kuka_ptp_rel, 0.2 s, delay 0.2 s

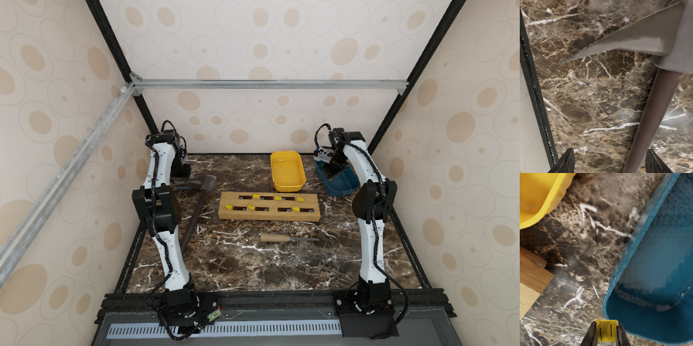R joints 5 138 139 -85 1 -33, 482 -266 129, 10 0 -100, 61 -79 6, 16. L joints 9 125 124 -82 -5 13, 436 393 157, 9 10 -99, -4 -99 -11, 55. Camera -127 72 886, 64 -2 -77, -2 -100 1

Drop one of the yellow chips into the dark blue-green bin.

R: PTP_REL {A1 -1.64, A2 1.50, A3 2.42, A4 -0.31, A5 -0.07, A6 0.19}
R: GRIP(0.7)
L: GRIP(56.1)
